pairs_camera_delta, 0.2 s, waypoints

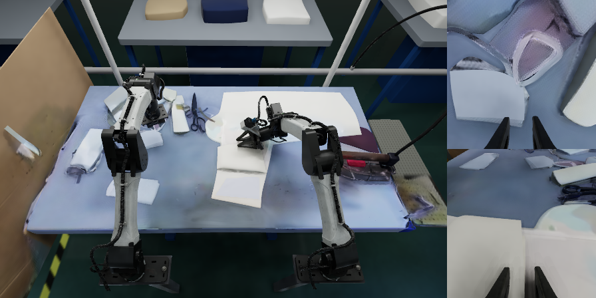R 68 -28 987, -92 30 27, -10 -82 57, 26. L -280 -97 981, -11 43 90, 89 -35 28, 24. Camera 825, 1 -56 -83

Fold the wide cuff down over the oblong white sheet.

R: position x=+1 y=+4 z=+4 rotation rx=-0.2 ry=+1.0 rz=-0.1 grip=-26 | L: position x=+0 y=-2 z=-2 rotation rx=+0.5 ry=+0.1 rz=-0.1 grip=+1
